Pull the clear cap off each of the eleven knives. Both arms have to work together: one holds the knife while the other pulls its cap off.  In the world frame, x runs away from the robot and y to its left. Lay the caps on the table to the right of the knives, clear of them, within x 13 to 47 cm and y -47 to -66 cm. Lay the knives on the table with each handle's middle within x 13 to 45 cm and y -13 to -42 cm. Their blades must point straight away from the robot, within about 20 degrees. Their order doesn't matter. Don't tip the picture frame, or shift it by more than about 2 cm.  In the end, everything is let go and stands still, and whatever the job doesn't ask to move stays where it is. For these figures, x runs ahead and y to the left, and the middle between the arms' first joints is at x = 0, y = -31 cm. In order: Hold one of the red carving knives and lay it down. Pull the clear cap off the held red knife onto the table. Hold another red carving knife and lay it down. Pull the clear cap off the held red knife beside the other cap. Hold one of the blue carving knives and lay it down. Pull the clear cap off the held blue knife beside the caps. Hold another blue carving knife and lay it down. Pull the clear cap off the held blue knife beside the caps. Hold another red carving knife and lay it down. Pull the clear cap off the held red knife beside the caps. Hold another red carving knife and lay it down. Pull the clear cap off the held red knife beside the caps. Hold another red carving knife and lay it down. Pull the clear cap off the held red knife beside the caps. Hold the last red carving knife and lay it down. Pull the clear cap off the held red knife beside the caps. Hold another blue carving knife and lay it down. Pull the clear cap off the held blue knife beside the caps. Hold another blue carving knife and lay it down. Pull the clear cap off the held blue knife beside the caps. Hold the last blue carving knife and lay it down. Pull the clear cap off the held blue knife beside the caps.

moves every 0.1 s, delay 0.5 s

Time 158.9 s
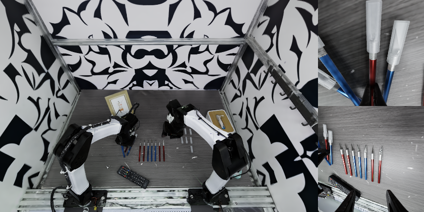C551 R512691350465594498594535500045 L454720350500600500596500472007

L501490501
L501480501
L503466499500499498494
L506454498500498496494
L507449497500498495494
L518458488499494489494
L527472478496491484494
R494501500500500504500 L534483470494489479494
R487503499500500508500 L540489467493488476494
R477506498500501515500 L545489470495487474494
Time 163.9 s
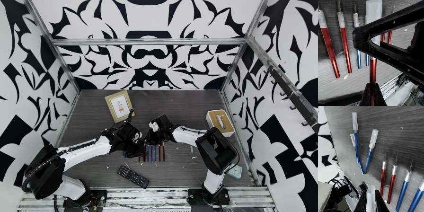C551 R479704348424565499565576500011 L483703330557582501582443502007

R500501514 L501500490
R500499521 L501499487
R501497528 L502497484
R503495533501503500490 L503496481501504499494
R517496519501501495490 L498497494501502503494
R531498504501499489490 L491500504501500508494
R529499497500499490490 L490503506500499509494
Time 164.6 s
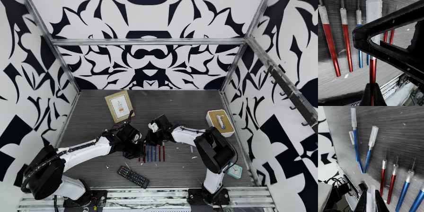C551 R479706348424565496565576501011 L483704329556583502583444505007

R535495495501499487490 L486504510501499513494
R539491493503498486490 L482507512501500517494
R544490493503498485490 L479509512500500520494
R549491492503499484490 L475509513500500522494
R552495489502498482490 L471510513499499524494
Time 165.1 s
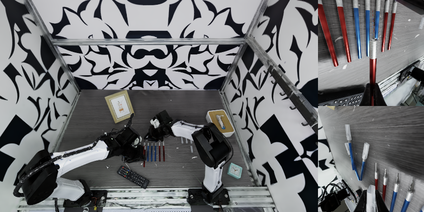C551 R483708355428569498569572497011 L483702323555584500584445502007

R550498487501498482490 L471510512499499523494
R552500485500498481490 L469511512499499524494
R554501484500498480490 L468510511499500525494
R553500484499498480490 L469509511499500524494
R553498484500498480490 L470514512499500524494
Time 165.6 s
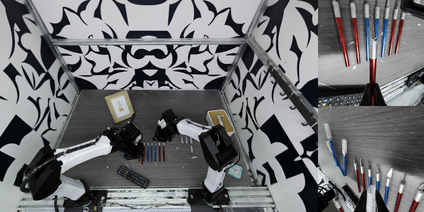C551 R496708354441581499581559498011 L479702327542591501591458501007

R554498483499498480490 L471519513499500523494
R553498483499498481490 L473521513499500522494
R554499483499498480490 L480527511499500517494
R555499482499497480490 L488531510499500512494
R552498482499497481490 L493533510500500509494
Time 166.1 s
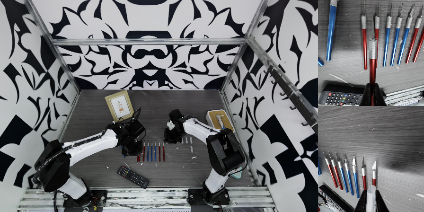C551 R513710351460592500592540499011 L473703331521598501598479501007

R547502484499498483490 L494529508500500507494
R539505486499498485490 L492523506500500506494
R533507488498498487490 L492517504499500506494
R528506490499498490490 L492515503499500506494
R523503493500499492490 L490515502499500506494
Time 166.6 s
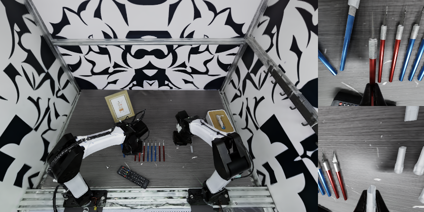C551 R531711348481598500598519499011 L469711334506600500600494501007

R517501494500499494490 L490513501499500506494
R511500496500499496490 L489511500498500506494
R508501498 L488510500498500507494
R507504497 L488510499498500507494
R507506496 L488510499498500507494
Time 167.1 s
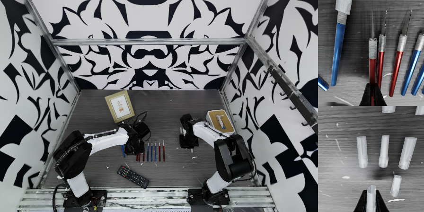C551 R542715345496600499600504500011 L471717336506600501600494501007

R507507495 L488510499498500507494
R507507495 L488510499498500507494
R506505495 L488510499498500507494
R506502496 L489508499498500506494
R506500496 L491504499498500504494
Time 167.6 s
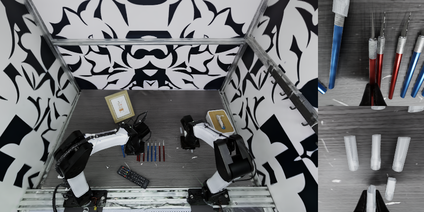C551 R544717344498600500600502500011 L471717336506600502600494501007

R506500495 L494501499
R507500494498499498490 L495500499
R507500494497499498490 L496500499
R507500494497500498490 L496500499
R506499494497500498490 L496500499
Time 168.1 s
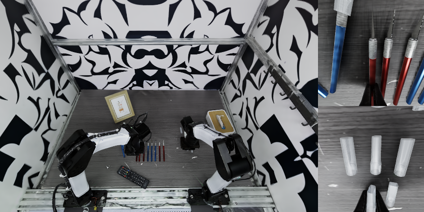C551 R544719345498600501600502500011 L469719336502600501600498501007

R506499494497500498490 L497500499
R506499494497500498490 L497500499
R506499494497500498490 L497500499
R506499494497500498490 L498500499
R506499494 L498500499
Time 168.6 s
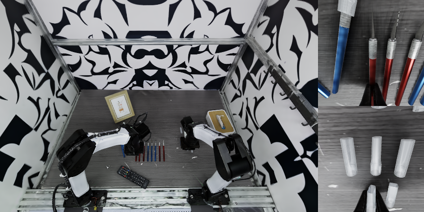C551 R544719345498600501600502501011 L469720337501600501600499501007

R505499495 L498500499
R503499497 L498500499
R501499498 L498500499
hold
hold
hold
